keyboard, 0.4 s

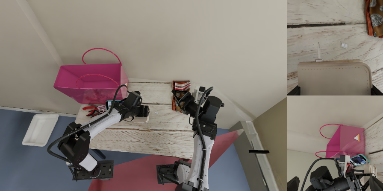R 160 616 410, -61 18 77, 36 93 6, 92. L -8 824 437, 45 80 40, 89 -40 -21, 81. Camera 944, 0 83 56, 100 0 0

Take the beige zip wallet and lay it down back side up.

R> s1 L> d3 f39 w18 e8 j14 x10
